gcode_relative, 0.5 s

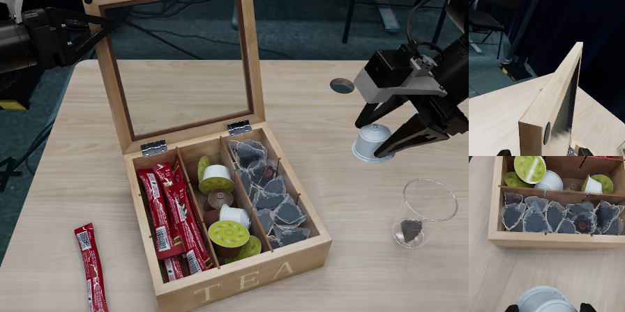R 308 -133 178, -9 62 -78, 94 31 14, 44. L 448 220 240, 57 -82 -9, -72 -55 44, 47. Camera -54 49 552, 66 -2 -75, -1 -100 1

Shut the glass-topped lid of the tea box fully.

T1 G91 G1 X-0.5 Y0.1 Z0.3 A0.1 B-0.1 C0.1 S38.3
T2 G91 G1 X0.0 Y0.0 Z0.0 A0.0 B0.0 C0.0 S46.9
